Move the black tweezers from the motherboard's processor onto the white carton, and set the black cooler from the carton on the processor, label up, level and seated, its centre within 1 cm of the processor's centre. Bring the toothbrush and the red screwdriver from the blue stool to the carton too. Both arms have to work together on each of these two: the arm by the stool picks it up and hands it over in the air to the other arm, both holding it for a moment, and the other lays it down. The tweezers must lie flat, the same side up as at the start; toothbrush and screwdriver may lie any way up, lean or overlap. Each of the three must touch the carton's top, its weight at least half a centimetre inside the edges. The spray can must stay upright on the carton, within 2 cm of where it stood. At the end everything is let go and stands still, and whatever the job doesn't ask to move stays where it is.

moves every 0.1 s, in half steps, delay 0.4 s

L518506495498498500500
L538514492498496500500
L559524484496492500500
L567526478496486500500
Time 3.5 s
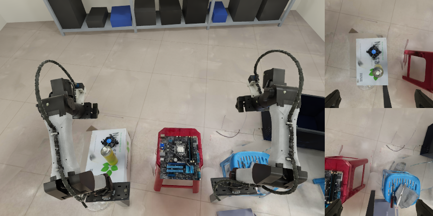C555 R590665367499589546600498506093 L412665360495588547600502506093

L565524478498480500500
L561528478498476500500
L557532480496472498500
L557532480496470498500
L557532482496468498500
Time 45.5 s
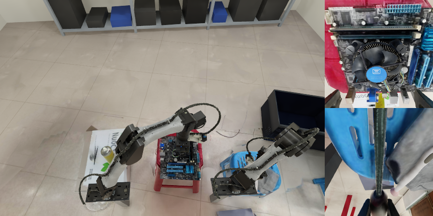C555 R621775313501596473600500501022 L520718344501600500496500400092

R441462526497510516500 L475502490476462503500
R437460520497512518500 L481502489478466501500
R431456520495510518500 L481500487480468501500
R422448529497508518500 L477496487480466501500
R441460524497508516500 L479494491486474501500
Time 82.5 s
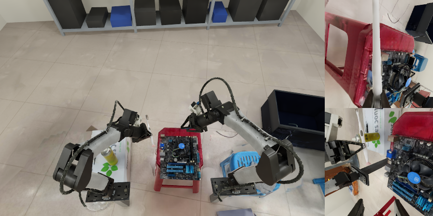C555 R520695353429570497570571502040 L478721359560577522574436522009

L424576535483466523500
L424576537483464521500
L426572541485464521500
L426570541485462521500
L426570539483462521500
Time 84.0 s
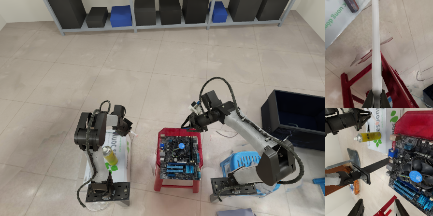C555 R520694353428570497569572502040 L440756384517595525555470578009

L422590473469468512500
L424592465467468510500
L423592459466470508500
L425592455466472508500
L427590446466474506500
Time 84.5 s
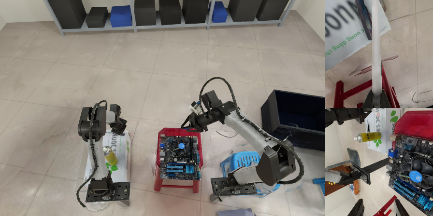C555 R520694353428570497569572502040 L427768391508598520539479590009

L434586442466476506500
L452570441470484504500
L464566438472488504500
L474562439474490502500
L476564441474492502500
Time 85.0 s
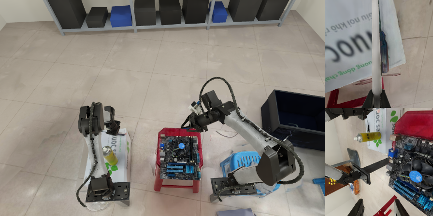C555 R520694353428570497569572502040 L413781393502599513522487597009

L476562439474492502500
L482552441476494501500
L490548442478496501500
L497546444478498501500
L497550446480498501500
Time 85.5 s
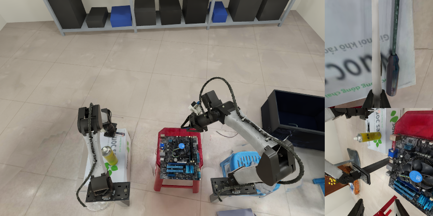C555 R520694353428570497569572502040 L406788392501600509516491598009

L497552448480498503500
L497546448480498503500
L497544450480498503500
L497540452482498501500
L497538452482498501500
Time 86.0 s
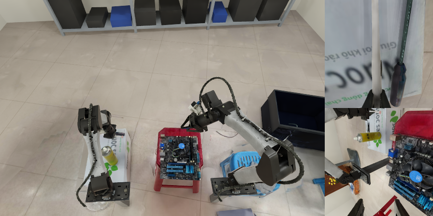C555 R520694353428570497569572502040 L405792391501600507514493599009

L499538448480498501500
L499536448480498501500
L499534448480498501500
L499534446480498501500
L499534446480498501500
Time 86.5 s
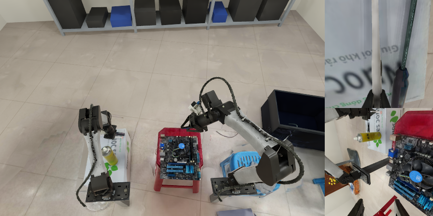C555 R520694353428570497569572502040 L404794391501600507514493599009

L501530450482498501500
L500518462486498501500
L500506476492498499500
L501504480494498498500
L503504484
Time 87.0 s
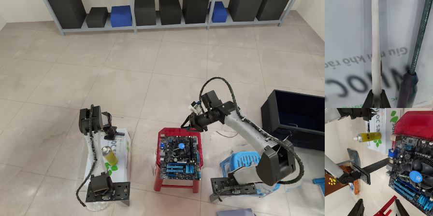C555 R520694353428569497569572502040 L404797388500600504514496599009

L505504488
L505502492
L506502494
L506502494
L506502496
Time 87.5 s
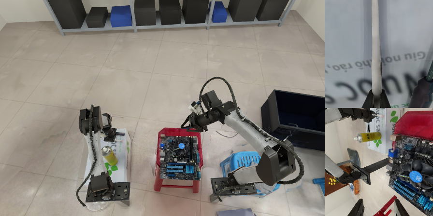C555 R520694353428569497569572502040 L403798385499600500513500599009

L506502496
L506502496
L506500496
L504500498
L504500498
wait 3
L504500500500500498528
L502500500500500498528
L498498506502502502517
L491496519506502504500
L489496521506502506500
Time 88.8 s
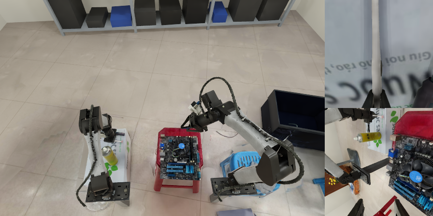C555 R520694353428569497569572502040 L404798384500600499513501599014

L489494521506502506500
L490478527506502506500
L488460529506502504500
L490422529504502504500
L490384525
L490354527506502504500
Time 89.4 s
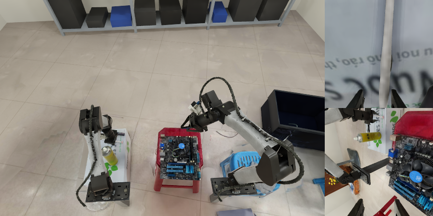C555 R520694353428569497569572502040 L405799382502600496512503599036

L489346523506502504500
L494376506
L499410490
L501448482494502500500
L501468484
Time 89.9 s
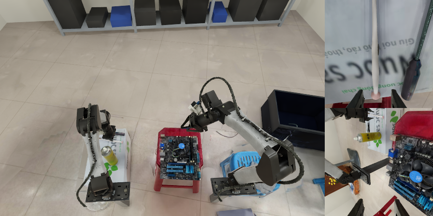C555 R520694353428569497569572503040 L404785386501600499512501599036

L500474492
L498474498
L496474502
L496476504
L496482506
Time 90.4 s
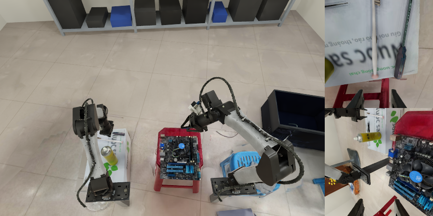C555 R520694353428569497569572503040 L404774386501600498512502599036

L496492502
hold
L500504498
hold
hold
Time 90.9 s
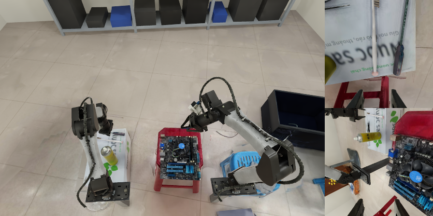C555 R520694353428569497569572503040 L404770387501600499513501599036

hold
hold
hold
hold
hold
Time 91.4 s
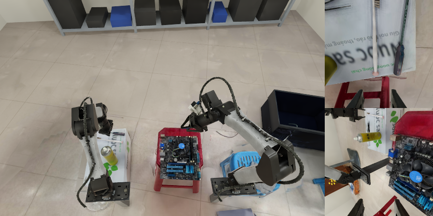C555 R520694353428569497569572503040 L404770386500600499513501599036

hold
hold
hold
hold
hold
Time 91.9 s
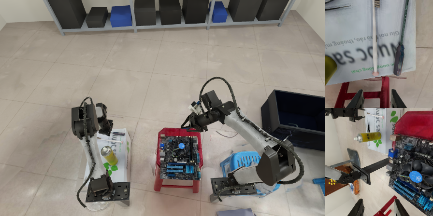C555 R520694353428569497569572503040 L404770386500600499513501599036

hold
hold
hold
hold
hold
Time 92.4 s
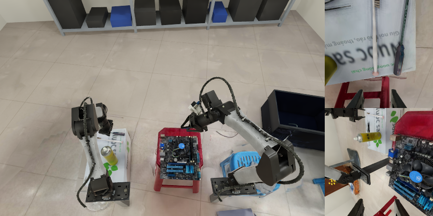C555 R520694353428569497569572503040 L404770386500600499513501599036

done
